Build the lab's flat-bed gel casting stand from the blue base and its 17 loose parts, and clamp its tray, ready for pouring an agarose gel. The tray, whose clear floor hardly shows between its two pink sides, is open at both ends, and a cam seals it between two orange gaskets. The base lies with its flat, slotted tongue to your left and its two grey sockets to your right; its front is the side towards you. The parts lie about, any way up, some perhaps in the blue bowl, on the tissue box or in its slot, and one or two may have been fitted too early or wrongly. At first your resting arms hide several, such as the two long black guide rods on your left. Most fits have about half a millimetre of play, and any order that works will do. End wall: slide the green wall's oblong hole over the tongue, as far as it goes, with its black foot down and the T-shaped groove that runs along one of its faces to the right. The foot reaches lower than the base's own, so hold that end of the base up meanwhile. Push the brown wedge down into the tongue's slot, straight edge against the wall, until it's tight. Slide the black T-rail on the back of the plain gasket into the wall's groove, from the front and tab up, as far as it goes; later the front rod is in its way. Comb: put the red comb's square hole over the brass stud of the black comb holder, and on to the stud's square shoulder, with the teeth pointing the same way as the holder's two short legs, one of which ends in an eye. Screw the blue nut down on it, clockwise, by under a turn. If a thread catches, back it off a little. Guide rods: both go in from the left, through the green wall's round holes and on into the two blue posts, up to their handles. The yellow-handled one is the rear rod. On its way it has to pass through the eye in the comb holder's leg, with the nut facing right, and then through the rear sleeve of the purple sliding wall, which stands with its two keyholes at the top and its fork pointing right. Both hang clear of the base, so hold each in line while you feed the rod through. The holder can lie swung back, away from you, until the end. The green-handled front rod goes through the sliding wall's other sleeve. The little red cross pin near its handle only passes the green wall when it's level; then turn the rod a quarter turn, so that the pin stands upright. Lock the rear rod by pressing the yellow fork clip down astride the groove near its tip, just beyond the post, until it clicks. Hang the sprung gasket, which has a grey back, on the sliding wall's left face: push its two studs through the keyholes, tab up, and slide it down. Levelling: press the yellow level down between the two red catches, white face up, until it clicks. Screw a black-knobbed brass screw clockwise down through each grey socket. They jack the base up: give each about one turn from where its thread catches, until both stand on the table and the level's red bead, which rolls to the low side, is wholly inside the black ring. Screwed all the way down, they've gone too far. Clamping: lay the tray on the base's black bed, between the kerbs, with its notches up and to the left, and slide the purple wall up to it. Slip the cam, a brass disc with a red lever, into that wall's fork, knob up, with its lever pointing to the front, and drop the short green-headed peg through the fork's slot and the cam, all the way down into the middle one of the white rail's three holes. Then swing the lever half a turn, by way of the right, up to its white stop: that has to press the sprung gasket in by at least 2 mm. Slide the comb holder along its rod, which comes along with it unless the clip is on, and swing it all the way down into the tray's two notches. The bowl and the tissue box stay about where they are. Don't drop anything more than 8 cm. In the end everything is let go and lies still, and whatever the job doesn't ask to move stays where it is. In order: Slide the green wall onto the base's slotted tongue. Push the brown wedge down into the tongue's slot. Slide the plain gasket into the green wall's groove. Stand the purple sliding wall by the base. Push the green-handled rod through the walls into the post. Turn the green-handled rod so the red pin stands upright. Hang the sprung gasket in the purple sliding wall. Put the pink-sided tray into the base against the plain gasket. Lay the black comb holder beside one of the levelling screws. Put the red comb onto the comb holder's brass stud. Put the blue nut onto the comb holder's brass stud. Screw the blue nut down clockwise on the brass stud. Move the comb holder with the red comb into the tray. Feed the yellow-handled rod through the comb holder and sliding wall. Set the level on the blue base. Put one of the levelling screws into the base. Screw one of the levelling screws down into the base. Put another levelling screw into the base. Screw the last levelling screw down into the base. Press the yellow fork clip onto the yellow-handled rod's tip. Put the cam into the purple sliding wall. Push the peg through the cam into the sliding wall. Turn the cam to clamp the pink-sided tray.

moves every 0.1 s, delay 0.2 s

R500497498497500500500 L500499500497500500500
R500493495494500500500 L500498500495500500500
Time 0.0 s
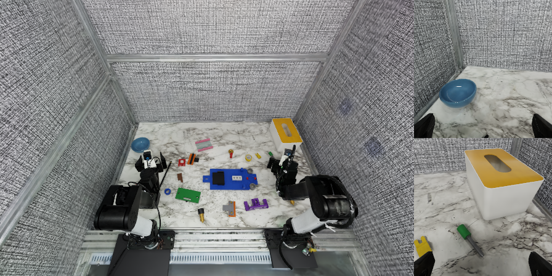C550 R602700380526532591596498473094 L427684376475506597597506525094

R500480496494500500500 L502493502494501499500
R500468499496500500500 L504490505493501499500
R497468502495499501500 L510498513486503497500
R495475501491498501500 L517508519480505494500
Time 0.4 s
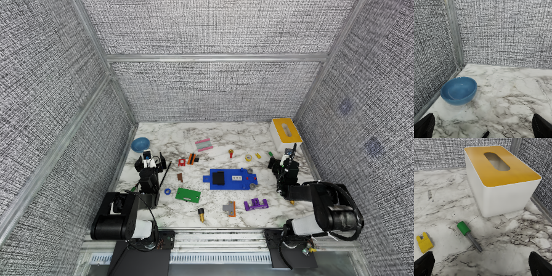C550 R602694379526535590596497473094 L427681376475509596597507525094

R486489500482496503476 L527515520471507492500
R477498500474493505476 L534519517465508491500
R465497493466491506487 L540514506462509490476
R460495482461490508500 L540511496460508491476
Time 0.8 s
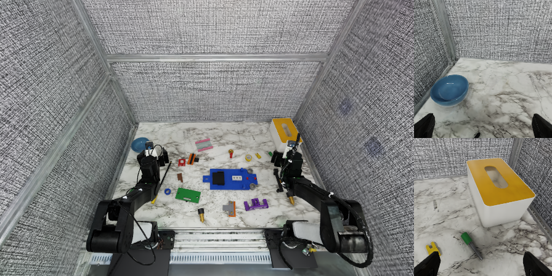C550 R599685382523543587597496476071 L433680384481528594598506518094

R458491466457490507500 L538509481458507492487
R461491453455490506500 L536509469457506493500
R466487439455492504500 L532506455455504495500
R470481431456493503500 L529501445455503497500
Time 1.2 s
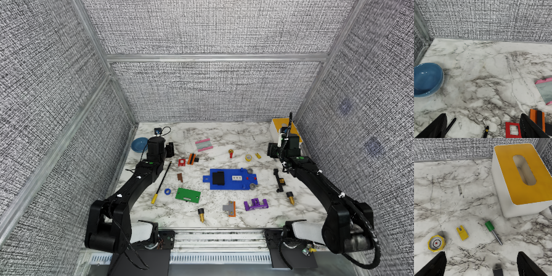C550 R586674381509568573599498490071 L447674386494556582600501506070

R477476434463494502500 L523492436457502499500
R483473441470495501500 L518485431460501501500
R490479462482497501500 L511482436466501502500
R493482482492498501500 L507481445473500502500
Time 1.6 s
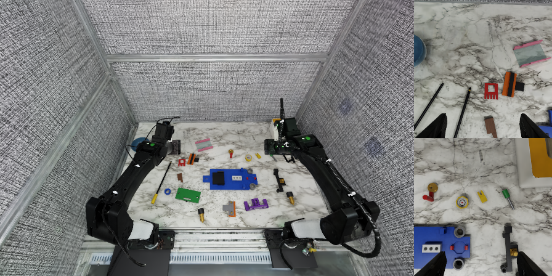C550 R576662368501587550600500499071 L457666374500581559600500501070

R496492491495500500500 L504485465483500501500
R497497495497500500500 L504487483492500500500
R498499496 L502493492496500500500
R499499497 L502497495497500500500
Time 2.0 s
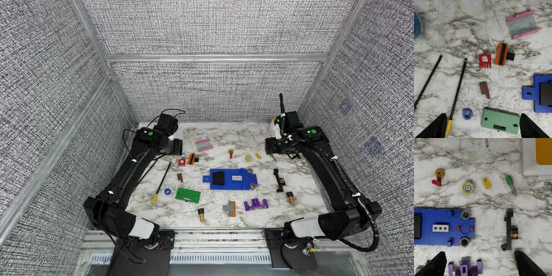C550 R575658364500589545600500500071 L460658364501589546600500499070

R499498497 L501499496
R499498498 L502499497
R498498498 L502498498
R498498499 L502498498
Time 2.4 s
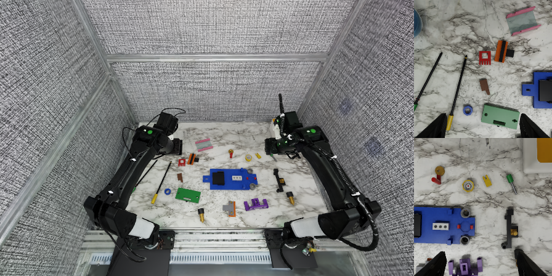C550 R575658364500590544600500500071 L460658364500590544600500499070

L501498498
L501500498
hold
hold
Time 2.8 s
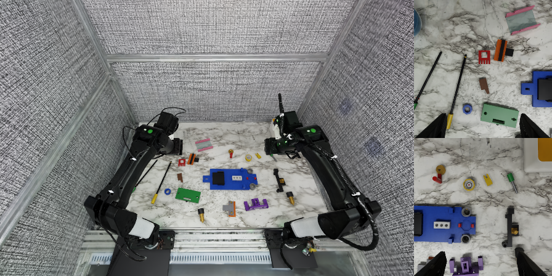C550 R574657363500590543600500500071 L460657363501590544600500499070

hold
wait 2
R490498505499495499500 L492501506500495499500
R480496508498490499500 L483503511499490499500
R460501515498482498509 L468519518498482498500
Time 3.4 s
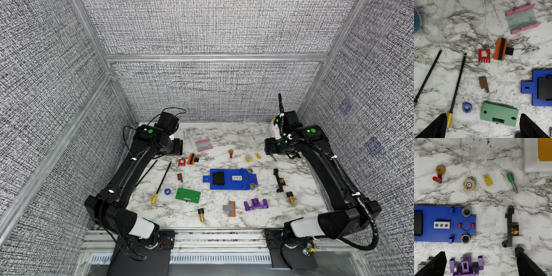C550 R574657364499590543600500501071 L460657363501590543600500499070

R447508517497477498509 L456534523497476497500
R432518515496472497505 L445553518496472496500
R424523515497469498500 L439565514495470496500
R421527509498468498500 L438567502495469496500
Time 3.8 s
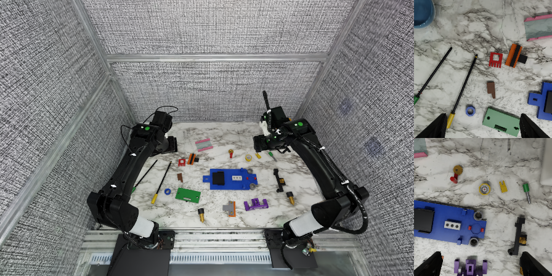C550 R558658369493592539598498521079 L448666368493592538598498522070

R420527506499469499500 L439563495496470496500
R421528499499470499500 L449553486497474496500
R421529495500471500500 L456544481497477497500
R423532488499471500500 L472525485498485498500
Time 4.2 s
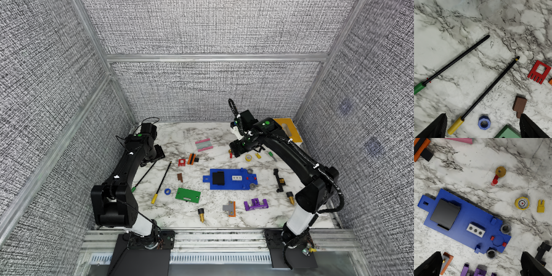C550 R532669370485594531585497552079 L427687365486596524585499552070

R424534483499472500500 L482510489499491499500
R426537477499472500500 L491502495500496500500
R428539472499472500500 L496501495
R432541467499473500500 L497501496
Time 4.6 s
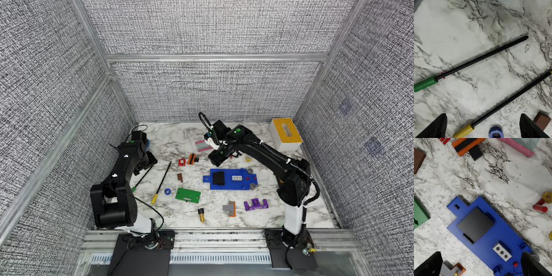C550 R507681364479595522566497575079 L421693361484597520578500563070

R434542464499473501500 L497501495
R439543460499474501500 L497501496
R442544458499475501500 L497502496
R452541462499479501500 L497501496
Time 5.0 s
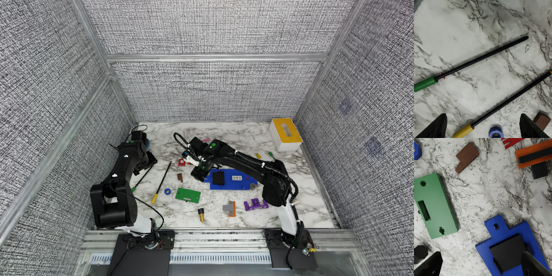C550 R486695350477596513543498590079 L421693361484597520578500563070

R461538466499482501500 L498501496
R477527479499488501500 L499501497
R487519489499493501500
R494510497500497501500
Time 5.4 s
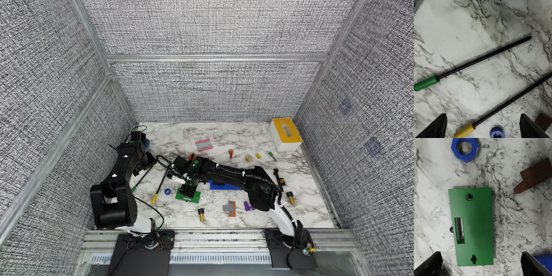C550 R474708337476597506524499597079 L420693360484597519577500564070

R498508500
R500508500
R501509499
R502509499
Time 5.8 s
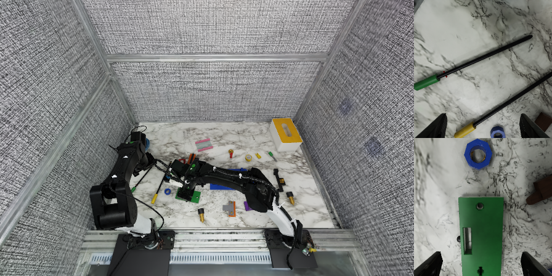C550 R472709337474596507523499597079 L420693360484597519577500564070

R502509499
R503509498
R503508498
R502506498
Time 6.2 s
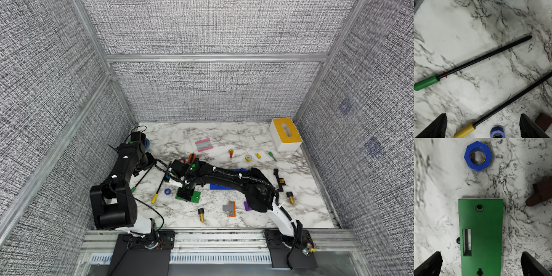C550 R472709337474596507523499597079 L420693360484597520577500564070

R501502499
hold
hold
hold
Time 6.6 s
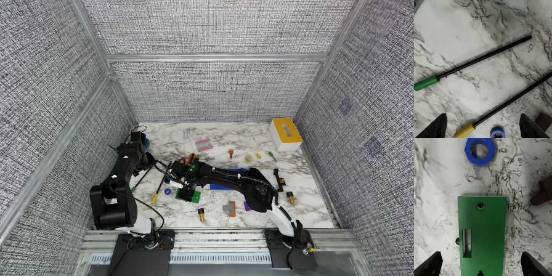C550 R472711337475597506522500598079 L420693360484597520577500564070

hold
R494509503501500502500
R488521505502501504500
R488528505502501503500
R490532503
R494522501500500500500
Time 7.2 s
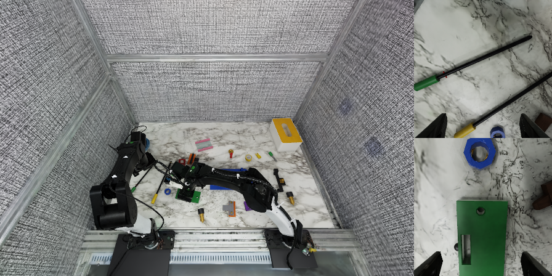C550 R471716337474596507522499598079 L420693360484597520577500564070

R496511500
R496502500
R496499500
R497499500
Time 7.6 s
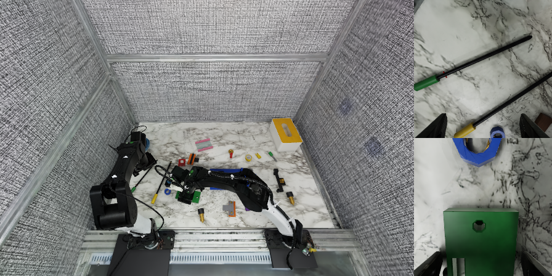C550 R470722338475597506522499598079 L420693360484597520577500564070

R498499499
R498499499
hold
hold
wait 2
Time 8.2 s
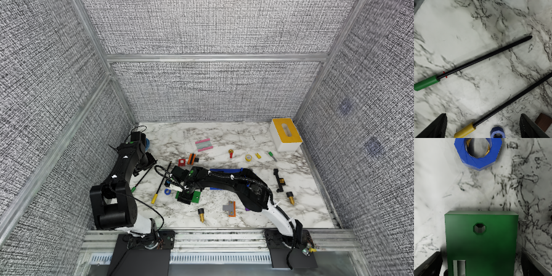C550 R470722337474596506521499598079 L420693360484597520577500564070

hold
R499499501500501500460
R499499501500501500460
R499499501500501500460
R500499501500500500460
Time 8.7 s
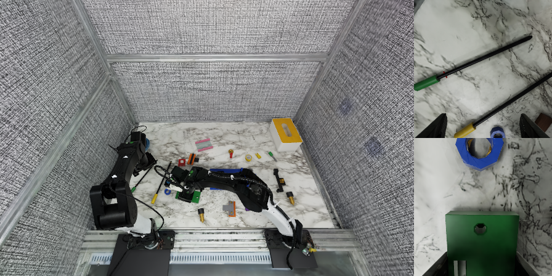C550 R470722337474596506521499598059 L420693360484597520577500564070

R500499501500500500460
R500499500500500500460
R504487499499500498490
R508476497498500496490
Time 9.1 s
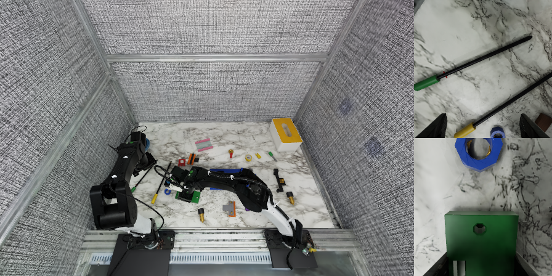C550 R470722337474596506522499598059 L420693360484597520577500564070

R511461498496504496490
R514453498494508496490
R520447505486522496490
R525444511480534497490
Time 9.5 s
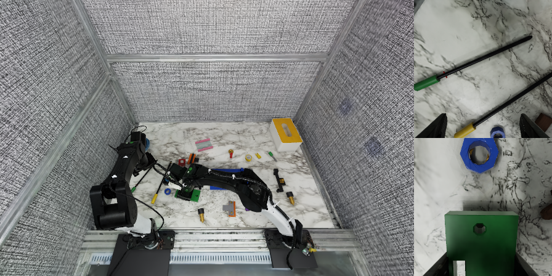C550 R470714337476597505524501597059 L420693360484597520577500564070

R533453521473547498490
R542470525468555496490
R545488523464558494490 L508491499499504499500
R541494521464558495490 L517482498498508498500
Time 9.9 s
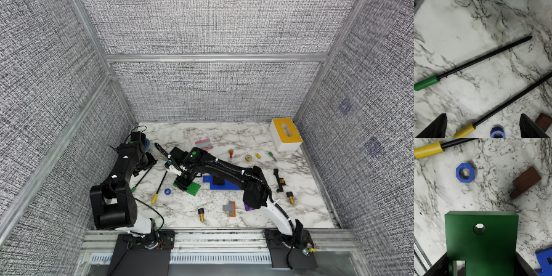C550 R474695345472596497558519579059 L420693360484597520577500564070

R536496518464557496490 L536477501499518498500
R532495518465557497490 L552475505501528499500
R531499519465557497490 L566482502501539501500
R532503519464556497490 L571489499500544503500
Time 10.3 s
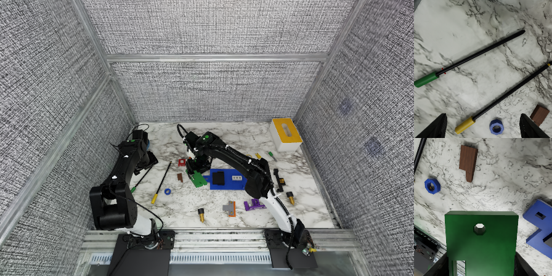C550 R486694354469594483591534525059 L427689361486597522584500554070

R534509516464554497490 L570495494500548507464
R533508517467551498490 L567499491500549510464
R529501512474542499490 L560502487501550514481
R524491509480534501490 L556504486502550516500
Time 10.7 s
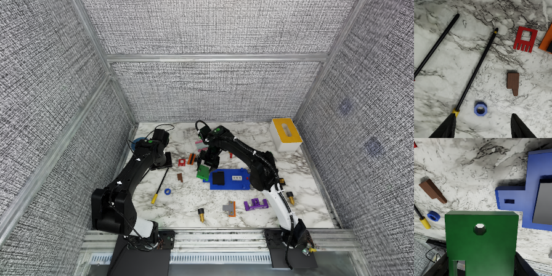C550 R498702361463588469589524462059 L450686359493596527600505508035

R515479503490521503490 L551504485504551519500
R510473500496511503490 L549503484506552521500
R504473498500504504490 L546502483508553523500
R503477496500502503490 L544500484510553524500
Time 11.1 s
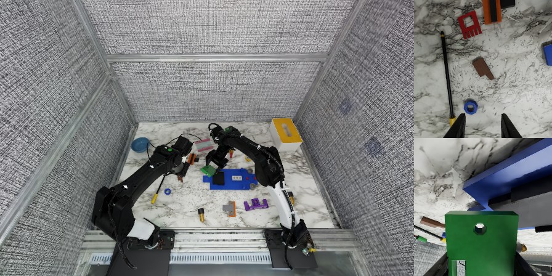C550 R505705365457584467575513435059 L469688352493594532587521456034

R503480496500501503490 L540498485513552527500
R503480496500501503490 L538496485515552528500
R503480496500501503490 L535494487517550530500
R503480496 L533491489518548530500
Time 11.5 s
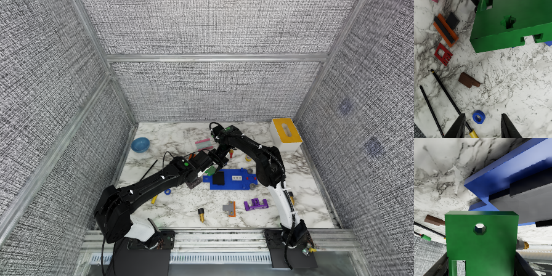C550 R504704365456584467575513435059 L483689344492589545543544421034

R503482495 L529489493519542529500
R503489495 L527489496519537528500
R503498497 L524490500519531527500
R503504498 L523491502519528527500
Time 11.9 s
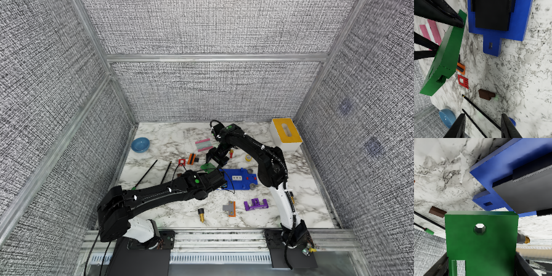C550 R504698364454583469574517435059 L492687340495578563490562422034

R502506500 L522493507518523526500
R501505501 L522493510518519524500
R501504502 L523497518516513520500
R500504501 L525501523514510517500
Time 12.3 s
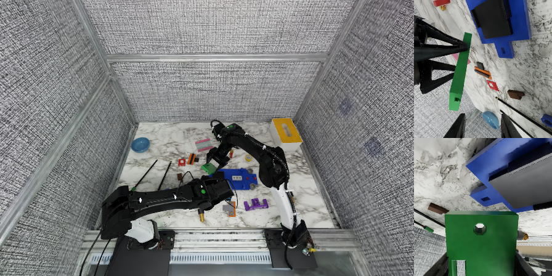C550 R505698363454583468574516434059 L498684340496565576456567441034

R500504501 L521506520509505511500
R500504501 L518507515504502505500
R499503501 L513502510
R500503501 L511498507
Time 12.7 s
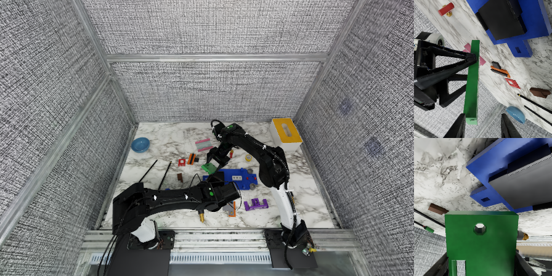C550 R505698363454583468574516434059 L503687345493557582442564450034

R500503500 L509497505
R500503501 L508498504
R500503501 L508499504
R500503501 L507499503
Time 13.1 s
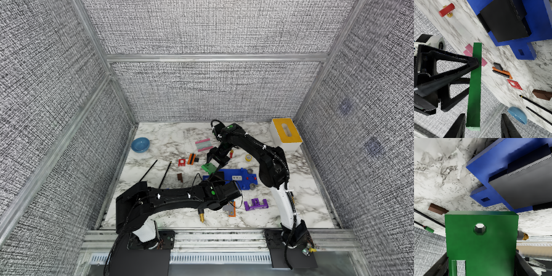C550 R505698363454583468574516434059 L504687346493557582442565451034

L506499502
L504499501
L502499501
hold
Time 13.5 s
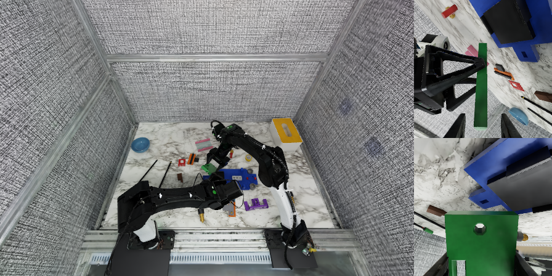C550 R505699363454583467574515434059 L505686346494556583443566451034

hold
hold
L503506509501501501500
L505511519
L503515524
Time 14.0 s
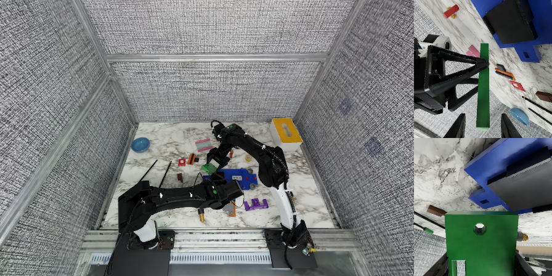C550 R505699364454583467574515434059 L506686347494556583442566452034

L500517522
L498515513499501501500
L496514505498501502500
L498512500497501501500
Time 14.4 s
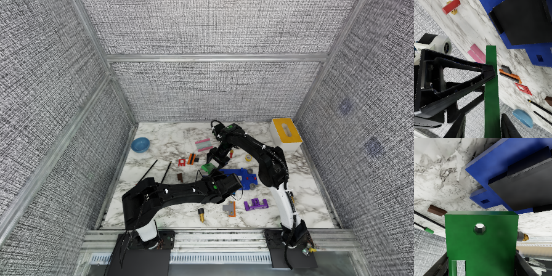C550 R505699364454583468574515434059 L506689355492554584443566452034

L497511497497501501500
L497511497497501501500
L497511497497501501500
L497511497497501501500
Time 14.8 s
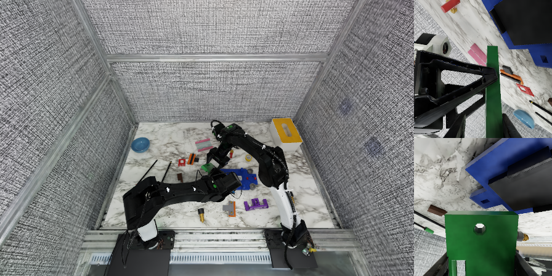C550 R505699364454583468574515434059 L506689356492553584443566452034

L497511496497501501500
L498509497497501501466
L499505498498501500466
L501502499499501500487
L501501499499501500487
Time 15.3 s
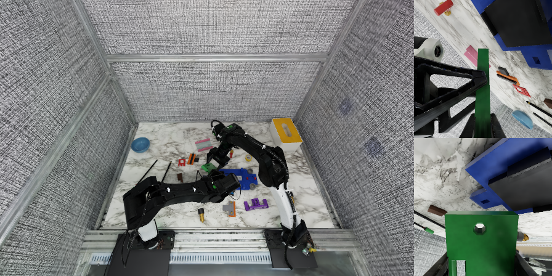C550 R505699364454583468574515434059 L505692355491555583441565451014

L500501499499501500487
hold
hold
hold
hold
